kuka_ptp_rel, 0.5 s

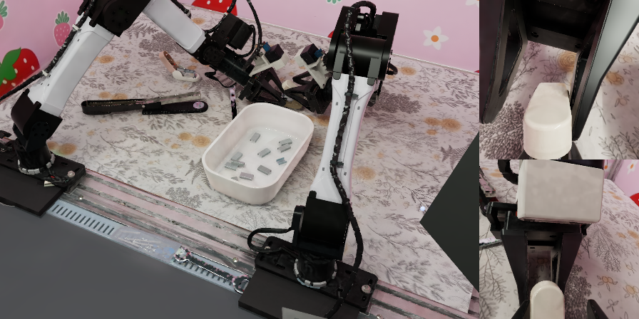R joints 9 131 73 10 -68 -58, 437 -84 55, 11 95 -28, 98 -6 21, 43. L joints -28 139 86 9 48 38, 428 -56 19, 9 -88 -46, -100 -8 -4, 26. Camera -535 -444 795, 65 34 -69, 45 -89 -2

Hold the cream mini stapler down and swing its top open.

R: PTP_REL {A1 -0.69, A2 0.09, A3 0.06, A4 0.57, A5 -1.63, A6 0.66}
R: GRIP(41.6)
L: PTP_REL {A1 0.02, A2 0.03, A3 0.11, A4 -0.19, A5 0.15, A6 0.30}
L: GRIP(0.0)
